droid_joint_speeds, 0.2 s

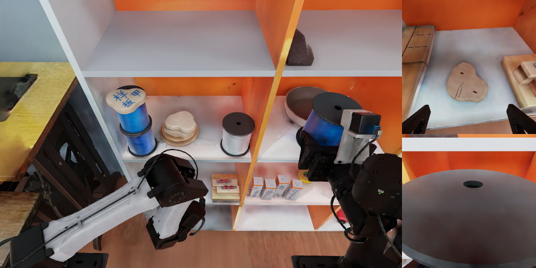R joints 49 11 13 -14 48 9, 217 -253 496, 99 0 -13, 0 -100 -1, 75. L joints -59 174 59 73 -45 -33, 296 52 62, 88 -8 -48, -9 -100 -1, 94. Camera -93 -10 862, 65 2 -76, 1 -100 -1

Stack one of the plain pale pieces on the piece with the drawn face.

[0.00, 0.00, 0.00, 0.00, 0.00, 0.00, 0.64, -0.37, -0.76, -0.76, -0.34, -0.27, -0.38, 0.00]
